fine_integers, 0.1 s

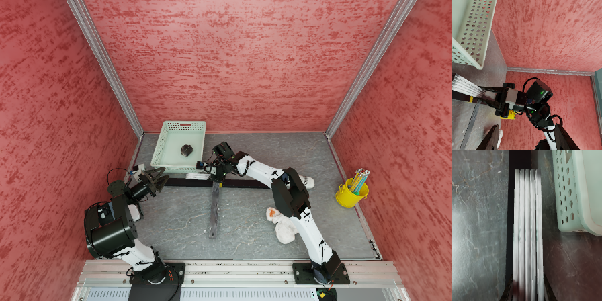R 398 129 63, 13 59 -80, 99 -3 14, 26. L 336 306 188, 70 -72 0, 1 1 100, 54. Camera -118 47 899, 63 0 -78, 0 -100 0
39830,12918,6336,-18958,-19177,-7705,2592,33607,30631,18821,14827,6118,5912,5440

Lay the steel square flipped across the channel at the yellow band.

39458,12579,3783,-19114,-19162,-7162,0,33607,30630,18799,14827,6120,5909,5512
